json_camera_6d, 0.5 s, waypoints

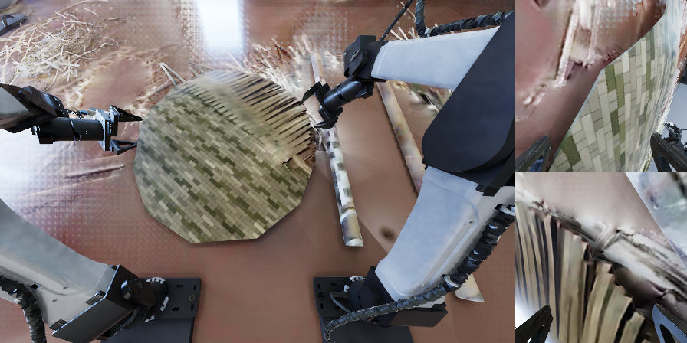R 183 -202 535, -40 8 91, 62 76 20, 93. L -403 -132 508, 53 -17 83, 46 -77 -45, 93. Camera 451, 0 -44 -90
{"right": {"position": [0.183, -0.202, 0.535], "rotation": [0.674, -0.650, 0.353, 0.623, 0.756, 0.201], "gripper": 0.093}, "left": {"position": [-0.403, -0.132, 0.508], "rotation": [-0.717, -0.619, 0.322, 0.459, -0.766, -0.450], "gripper": 0.093}}

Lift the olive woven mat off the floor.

{"right": {"position": [0.175, -0.226, 0.496], "rotation": [0.666, -0.666, 0.336, 0.619, 0.744, 0.250], "gripper": 0.093}, "left": {"position": [-0.407, -0.137, 0.504], "rotation": [-0.712, -0.620, 0.330, 0.452, -0.765, -0.459], "gripper": 0.093}}
